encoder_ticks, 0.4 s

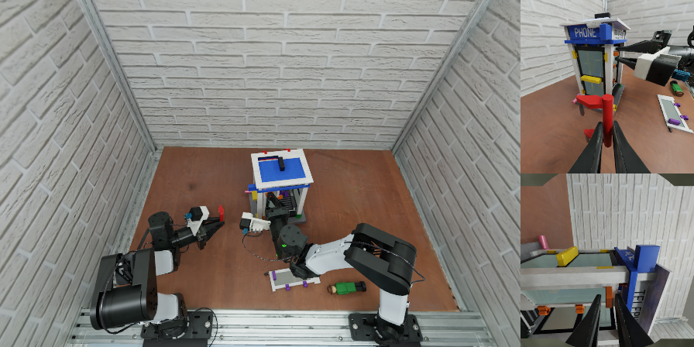R joints 61 111 46 70 47 -94, 334 33 197, 97 22 5, -5 -1 100, 18. L joints 12 82 14 44 69 22, 276 200 139, 51 -85 -13, -86 -51 0, 11. Camera -121 68 897, 62 0 -78, 1 -100 1
2740,3306,2566,2842,2587,983,18,2183,2976,2203,2546,2836,2303,11

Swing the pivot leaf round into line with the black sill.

2740,3305,2566,2842,2587,985,8,2183,2976,2203,2546,2836,2303,0
